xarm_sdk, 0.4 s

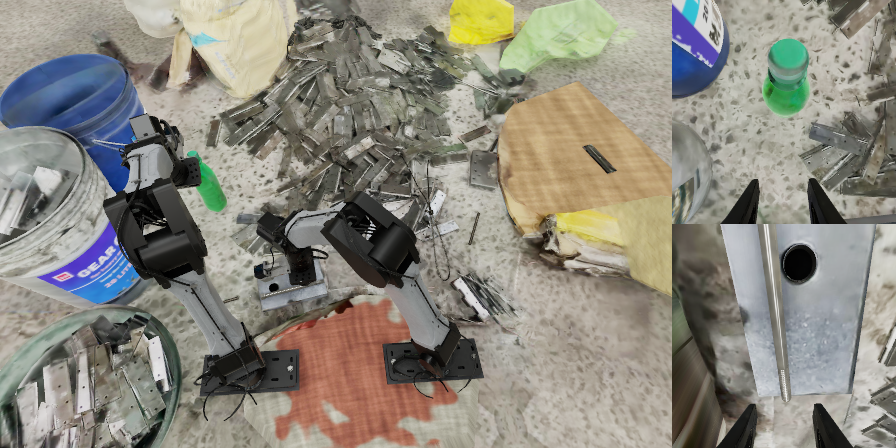R 242 87 92, 0 -1 -100, 99 12 -1, 41. L 463 371 246, 45 6 -89, 13 -99 0, 38. Camera -119 21 959, 51 -3 -86, -6 -100 0
right.set_servo_cartesian([241.8, 86.9, 92.4, -179.6, 0.8, 97.2])
right.set_gripper_position(369)
left.set_servo_cartesian([462.9, 371.2, 246.0, 179.8, -27.3, 7.7])
left.set_gripper_position(338)

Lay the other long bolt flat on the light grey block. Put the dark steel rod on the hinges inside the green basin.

right.set_servo_cartesian([252.4, 31.1, 100.1, -179.5, 0.9, 92.1])
right.set_gripper_position(371)
left.set_servo_cartesian([401.4, 361.5, 221.5, 179.5, -22.3, -10.8])
left.set_gripper_position(330)
